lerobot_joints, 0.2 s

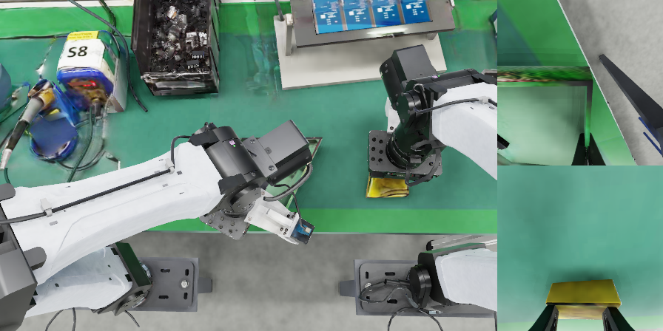R joints 12 83 39 -50 -1 16, 184 -188 21, -8 1 -100, -8 -100 0, 42. L joints -56 82 43 -53 -1 60, 118 58 42, 1 3 -100, -89 45 0, 3. Camera -4 2 712, 28 6 -96, 1 -100 -6
{"right_j1.pos": 11.7, "right_j2.pos": 83.0, "right_j3.pos": 39.0, "right_j4.pos": -50.1, "right_j5.pos": -1.1, "right_j6.pos": 16.2, "right_grip.pos": 45, "left_j1.pos": -56.5, "left_j2.pos": 81.8, "left_j3.pos": 43.4, "left_j4.pos": -52.6, "left_j5.pos": -1.1, "left_j6.pos": 60.2, "left_grip.pos": 3}

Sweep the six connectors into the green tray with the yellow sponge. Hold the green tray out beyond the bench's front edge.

{"right_j1.pos": 11.7, "right_j2.pos": 83.0, "right_j3.pos": 39.0, "right_j4.pos": -50.1, "right_j5.pos": -1.1, "right_j6.pos": 16.2, "right_grip.pos": 39, "left_j1.pos": -52.0, "left_j2.pos": 84.2, "left_j3.pos": 44.7, "left_j4.pos": -50.8, "left_j5.pos": -0.3, "left_j6.pos": 66.3, "left_grip.pos": 0}
